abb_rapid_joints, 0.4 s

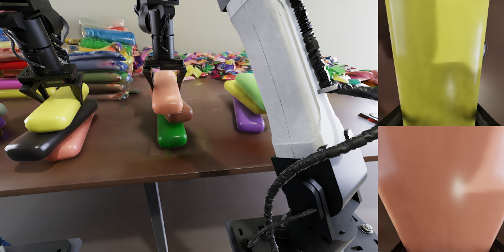R joints 27 125 117 -79 0 24, 387 -20 111, 4 2 -100, 4 -100 -2, 70. L joints 4 94 71 -54 -3 -7, 341 248 101, 23 7 -97, 21 -98 -2, 70. Camera -103 -40 265, 86 -8 -51, -10 -99 -1
T_ROB_R: MoveAbsJ [26.7,125.2,116.7,-79.1,0.0,24.3], vmax, fine, tool0;
T_ROB_R: g_MoveTo 69.6;
T_ROB_L: MoveAbsJ [3.8,93.8,70.9,-53.6,-2.8,-7.4], vmax, fine, tool0;
T_ROB_L: g_MoveTo 70.1;

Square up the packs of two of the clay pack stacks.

T_ROB_R: MoveAbsJ [25.5,133.5,128.7,-86.0,0.2,12.9], vmax, fine, tool0;
T_ROB_R: g_MoveTo 65.3;
T_ROB_L: MoveAbsJ [6.0,88.8,66.5,-55.5,1.0,5.2], vmax, fine, tool0;
T_ROB_L: g_MoveTo 65.8;
